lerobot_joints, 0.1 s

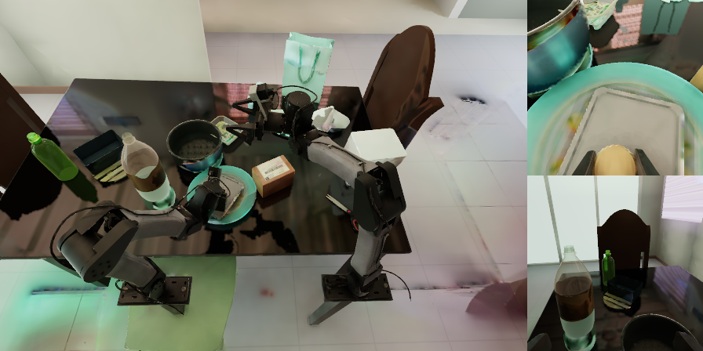R joints 30 105 85 24 -52 3, 386 63 355, 15 99 5, 99 -15 -1, 92. L joints -41 82 27 19 -25 -16, 318 135 77, 83 -16 -53, -21 -98 -3, 30. Camera -193 4 897, 57 -3 -82, -2 -100 2
{"right_j1.pos": 29.6, "right_j2.pos": 105.1, "right_j3.pos": 85.3, "right_j4.pos": 24.1, "right_j5.pos": -52.1, "right_j6.pos": 3.0, "right_grip.pos": 100, "left_j1.pos": -40.9, "left_j2.pos": 81.5, "left_j3.pos": 26.8, "left_j4.pos": 19.0, "left_j5.pos": -24.6, "left_j6.pos": -15.6, "left_grip.pos": 32}

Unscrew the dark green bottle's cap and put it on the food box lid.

{"right_j1.pos": 29.6, "right_j2.pos": 105.1, "right_j3.pos": 85.3, "right_j4.pos": 24.1, "right_j5.pos": -52.1, "right_j6.pos": 3.0, "right_grip.pos": 99, "left_j1.pos": -41.1, "left_j2.pos": 85.3, "left_j3.pos": 23.6, "left_j4.pos": 28.8, "left_j5.pos": -24.2, "left_j6.pos": -15.7, "left_grip.pos": 15}
